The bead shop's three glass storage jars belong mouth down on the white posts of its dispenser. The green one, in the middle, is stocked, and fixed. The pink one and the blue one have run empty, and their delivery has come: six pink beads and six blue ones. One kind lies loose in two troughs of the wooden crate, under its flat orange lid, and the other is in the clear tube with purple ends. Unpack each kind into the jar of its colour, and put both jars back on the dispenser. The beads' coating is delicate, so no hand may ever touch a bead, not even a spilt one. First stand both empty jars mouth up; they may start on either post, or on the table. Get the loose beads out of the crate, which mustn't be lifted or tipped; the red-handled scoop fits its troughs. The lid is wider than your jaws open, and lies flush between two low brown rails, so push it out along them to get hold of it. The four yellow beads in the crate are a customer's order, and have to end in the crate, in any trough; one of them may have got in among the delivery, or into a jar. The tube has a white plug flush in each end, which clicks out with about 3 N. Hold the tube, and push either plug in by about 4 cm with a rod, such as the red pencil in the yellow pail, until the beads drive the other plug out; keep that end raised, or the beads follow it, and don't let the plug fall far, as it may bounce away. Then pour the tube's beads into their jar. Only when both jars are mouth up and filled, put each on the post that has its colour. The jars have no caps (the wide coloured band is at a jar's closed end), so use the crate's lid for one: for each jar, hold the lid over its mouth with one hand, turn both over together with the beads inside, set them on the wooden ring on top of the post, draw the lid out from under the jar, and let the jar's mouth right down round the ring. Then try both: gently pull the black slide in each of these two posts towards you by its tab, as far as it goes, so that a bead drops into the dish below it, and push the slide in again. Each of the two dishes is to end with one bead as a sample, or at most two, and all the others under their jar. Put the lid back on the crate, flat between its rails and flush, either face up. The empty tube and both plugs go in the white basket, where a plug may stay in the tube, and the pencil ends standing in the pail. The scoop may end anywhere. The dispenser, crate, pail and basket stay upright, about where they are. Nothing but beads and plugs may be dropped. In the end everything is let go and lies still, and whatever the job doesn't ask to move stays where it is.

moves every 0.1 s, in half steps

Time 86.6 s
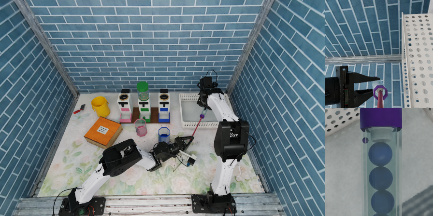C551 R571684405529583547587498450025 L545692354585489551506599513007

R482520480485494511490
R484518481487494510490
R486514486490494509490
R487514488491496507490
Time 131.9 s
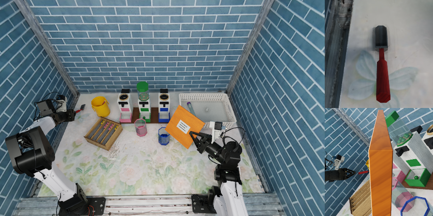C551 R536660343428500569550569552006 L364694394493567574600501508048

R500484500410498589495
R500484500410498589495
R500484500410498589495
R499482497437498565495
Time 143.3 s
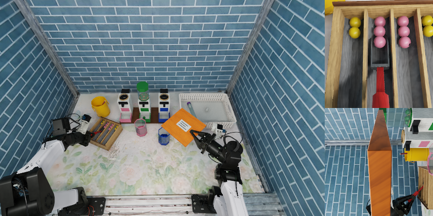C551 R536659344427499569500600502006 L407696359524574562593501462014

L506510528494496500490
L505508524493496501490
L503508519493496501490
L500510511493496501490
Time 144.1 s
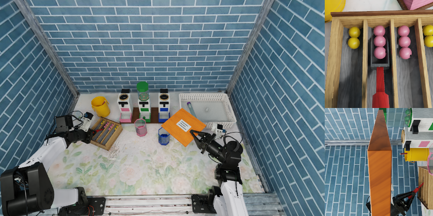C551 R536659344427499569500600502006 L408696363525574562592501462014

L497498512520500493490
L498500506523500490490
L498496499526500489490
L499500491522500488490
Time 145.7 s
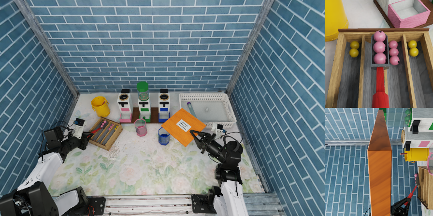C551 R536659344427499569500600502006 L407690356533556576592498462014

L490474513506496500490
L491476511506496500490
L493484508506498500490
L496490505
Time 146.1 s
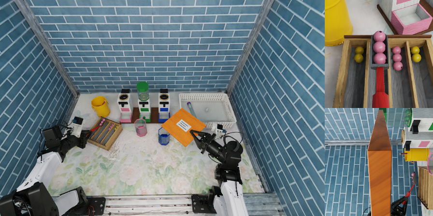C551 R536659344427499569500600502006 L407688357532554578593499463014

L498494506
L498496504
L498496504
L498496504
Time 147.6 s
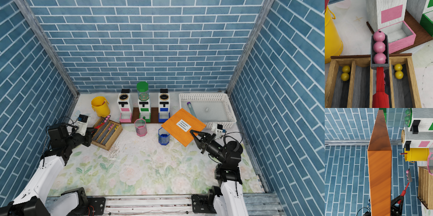C551 R536659344427499569500600502006 L417681358533550580592502460014

L547528474486492497490
L545530475486490498490
L549528475486490498490
L542528476487492501490
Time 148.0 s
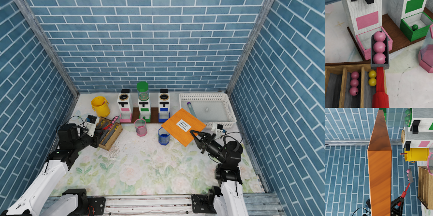C551 R536659344427499569500600502006 L429679355537550578590500457014

L544524477489492500490
L545524479488492502490
L541526480488494502490
L543522479488496502490
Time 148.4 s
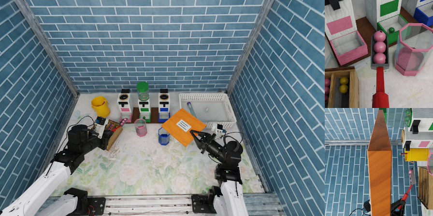C551 R536659344427499569500600502006 L439679352540551576589499454014

L545518479490494503490
L542514481492496503490
L547512480491498507490
L546512482488500508490
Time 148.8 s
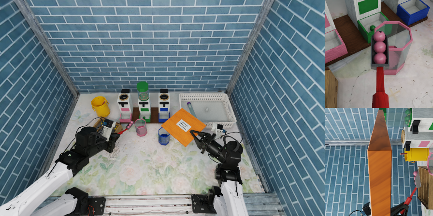C551 R536659344427499569500600502006 L449680349543553573587498450014

L539512490482498512490
L526516495479498513490
L503518503478492517490
L496522505475492518490
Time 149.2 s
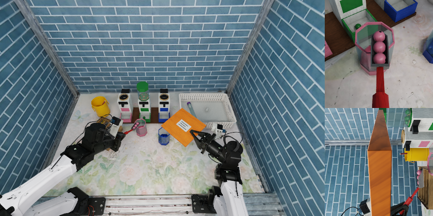C551 R536659344427499569500600502006 L455678349544558568585497448014

L495520502475492518490
L493520501475494518490
L493518497477494519490
L491518496480496518490
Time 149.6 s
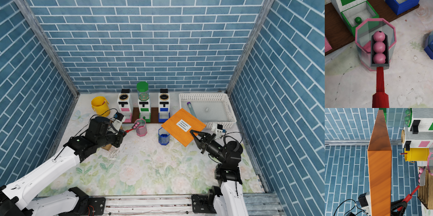C551 R536659344427499569500600502006 L456677351540566563586496449014

L491516494480496518490
L491516494480496518490
L491514496480496518490
L491516494480496518490
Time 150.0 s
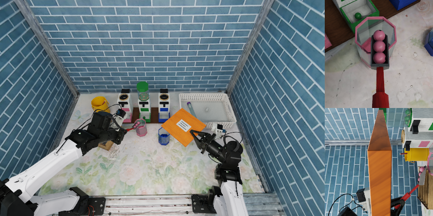C551 R536659344427499569500600502006 L457676352538572558586496449014

L490516494480496518490
L490516492479496520490
L490516494479496520490
L491514494480496518490
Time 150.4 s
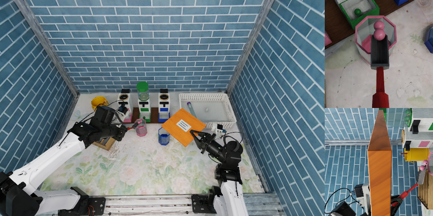C551 R536659344427499569500600502006 L457674353534577553586496449014

L491514494480496518490
L493514497482496517490
L491514494485496516490
L490518494488496514490
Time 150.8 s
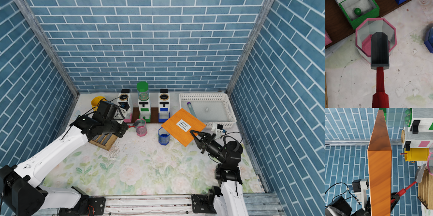C551 R536659344427499569500600502006 L458672355533580550586496450014

L489520489488496513490
L489522489491498511490
L489522489491498511490
L489522489491498511490
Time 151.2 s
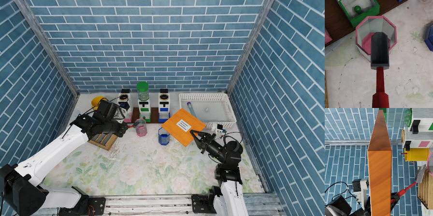C551 R536659344427499569500600502006 L458672355532581549586496450014

L489522491494498510490
L490522492494496510490
L492520493494498509490
L492518493495498507490
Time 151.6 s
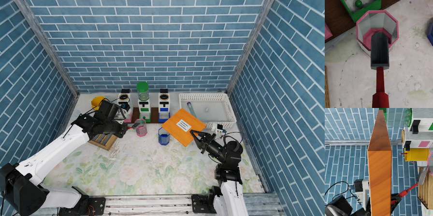C551 R536659344427499569500600502006 L458673354530583547587498450014

L493512495496498505490
L495508496
L497498492497502503490
L498490488495506502490
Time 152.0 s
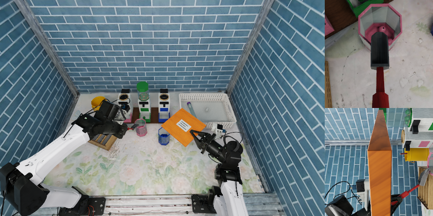C551 R536659344427499569500600502006 L457674353527585546587499451014

L487476488497510501490
L478460495503512497490
L453472494505512498490
L430484491508510497490
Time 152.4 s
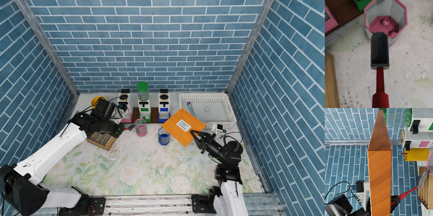C551 R536659344427499569500600502006 L453673353527586544586499449014

L432490485508510497490
L433506479506510496490
L435514480504508495490
L430518482506506496490
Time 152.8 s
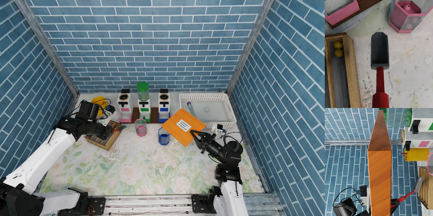C551 R536659344427499569500600502006 L440674351526585545587500451014

L430514487508504497490
L432512487510502496490
L432512492510500496490
L457506495510504496490
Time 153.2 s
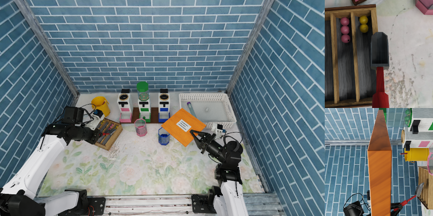C551 R536659344427499569500600502006 L424679348523586546590499457014

L464502498512504496490
L468500498513502495490
L465502496513500495490
L468500498512500496490
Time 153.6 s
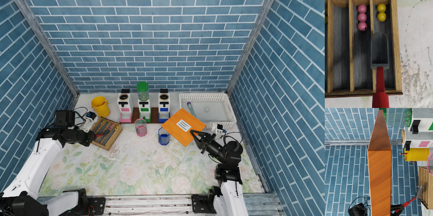C551 R536659344427499569500600502006 L417681347521585548592500460014

L478498502512502496490
L487494501510504496490
L488494502510504496490
L491494501510504496490
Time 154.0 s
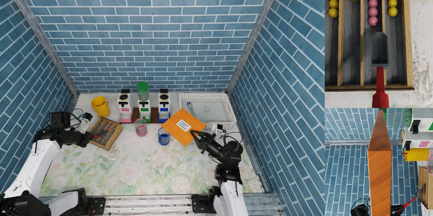C551 R536659344427499569500600502006 L413682347520585549593500462014

L491496501510502496490
L491494501510502496490
L491494501510502496490
L495492502510502497490
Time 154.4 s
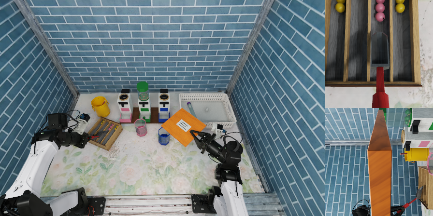C551 R536659344427499569500600502006 L410683346520585550593499464014

L499492502508504497490
L503490503508506497490
L505490504508506497490
L506490502508506497490
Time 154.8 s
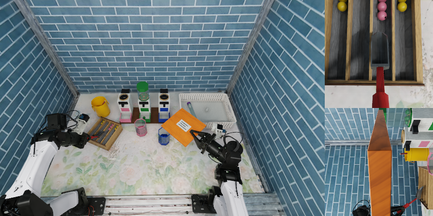C551 R536659344427499569500600502006 L410683346519584550593500464014

L507490503508504497490
L505492504508504497490
L503494503505502498490
hold
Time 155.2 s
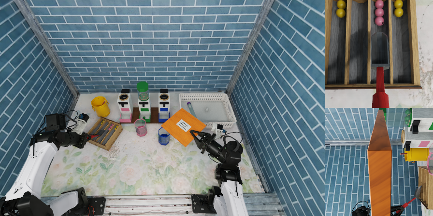C551 R536659344427499569500600502006 L410682346521583552593499463014

hold
hold
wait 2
L496506505501498503490
L494512510503496503490
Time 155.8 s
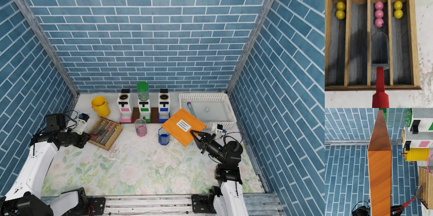C551 R536659344427499569500600502006 L410682347522582552593499462014

L497528514498496504490
L500542517496496505490
L501548518496498505490
L504552517
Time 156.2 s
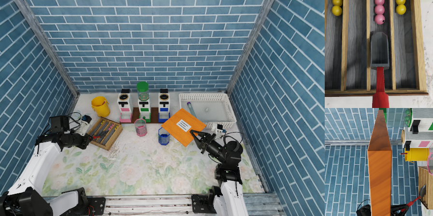C551 R536659344427499569500600502006 L411689348521583552592500462014

L501542513503498499490
L498530514509496499490
L497524514512494496490
L499526508510494496490
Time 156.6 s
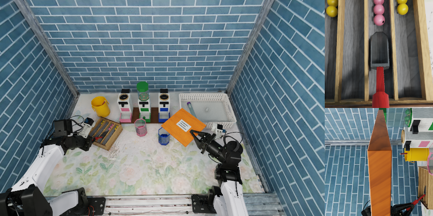C551 R536659344427499569500600502006 L412694349522580556592501461014

L499524508504494495490
L501526509500494496490
L503522514497494497490
L505520519494494498490
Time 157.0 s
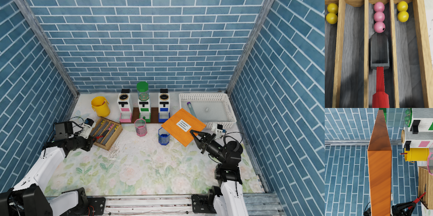C551 R536659344427499569500600502006 L412695351524577559592500462014

L505518524494492500490
L505518524493492501490
L505516524490494503490
L505514524490494503490
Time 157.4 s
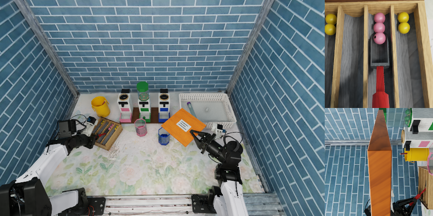C551 R536659344427499569500600502006 L414696356525576560592500462014

L505514524490494503490
L507514520490494503490
L505514515488494502490
L503514510488494502490
